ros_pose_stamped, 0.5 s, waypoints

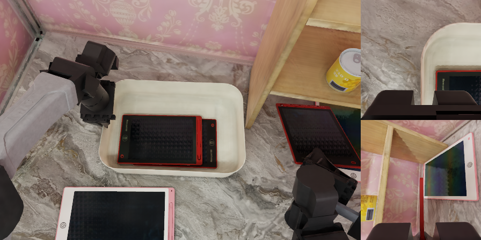R 433 -259 150, 79 -50 -36, -45 -7 -89, 4. L 439 243 66, 24 4 -97, 16 -99 0, 3. Camera 165 -6 775, 42 8 -91, 19 -98 1
right_pose: {position: {x: 0.4332, y: -0.2590, z: 0.1500}, orientation: {x: -0.501, y: 0.655, z: -0.531, w: 0.195}}
right_gripper: {position: 0.0039}
left_pose: {position: {x: 0.4389, y: 0.2434, z: 0.0657}, orientation: {x: -0.989, y: -0.080, z: -0.122, w: 0.012}}
left_gripper: {position: 0.0026}

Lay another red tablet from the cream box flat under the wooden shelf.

right_pose: {position: {x: 0.5376, y: -0.2153, z: 0.0862}, orientation: {x: -0.449, y: 0.677, z: -0.551, w: 0.189}}
right_gripper: {position: 0.0000}
left_pose: {position: {x: 0.4397, y: 0.2440, z: 0.0658}, orientation: {x: -0.989, y: -0.082, z: -0.119, w: 0.012}}
left_gripper: {position: 0.0000}
